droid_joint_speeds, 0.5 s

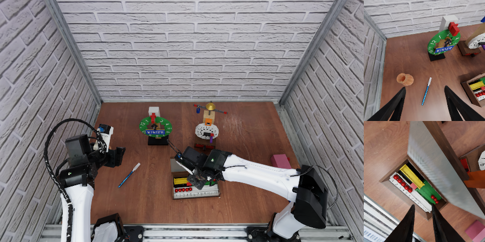R joints 61 95 75 -54 11 4, 205 -8 134, 29 14 -95, 79 -59 15, 32. L joints 18 49 50 -43 23 18, 272 319 239, 76 -17 -63, -21 -98 2, 72. Camera -108 50 896, 62 0 -79, 0 -100 0

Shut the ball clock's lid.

[-0.01, 0.08, 0.32, -0.27, 0.13, 0.71, 0.66, 0.00, 0.00, 0.00, 0.00, 0.00, 0.00, 0.23]
